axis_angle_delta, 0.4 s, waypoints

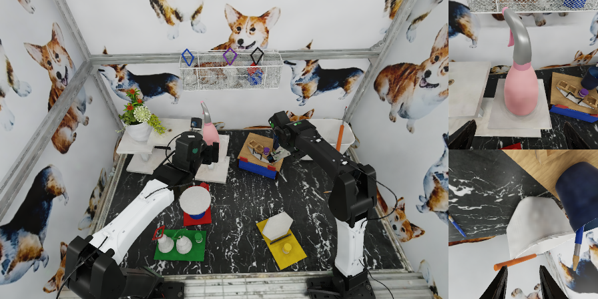R 463 -241 182, 43 -49 -75, 89 35 29, 35. L 401 136 303, 91 -16 -39, -18 -98 0, 91. Camera -129 67 884, 65 -1 -76, -3 -100 -1

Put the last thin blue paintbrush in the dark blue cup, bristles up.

right position: -3.2 -4.0 -3.4; rotation: 0.53 0.78 -0.34 8.1; gripper: 2.9
left gripper: 9.1
